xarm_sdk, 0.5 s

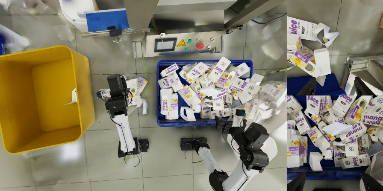R 271 -264 314, 45 1 -89, 1 -100 0, 95. L 446 299 234, 29 4 -96, 93 22 29, 65. Camera 476 221 1063, -11 -6 -99, 0 -100 6
right.set_servo_cartesian([270.7, -263.6, 314.1, -179.8, -26.6, 0.3])
right.set_gripper_position(850)
left.set_servo_cartesian([446.4, 299.2, 234.4, 163.3, 1.4, 102.7])
left.set_gripper_position(580)

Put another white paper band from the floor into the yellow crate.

right.set_servo_cartesian([270.7, -263.5, 314.2, -179.8, -26.7, 0.3])
left.set_servo_cartesian([434.9, 285.3, 203.9, 171.5, 5.6, 104.4])
left.set_gripper_position(587)
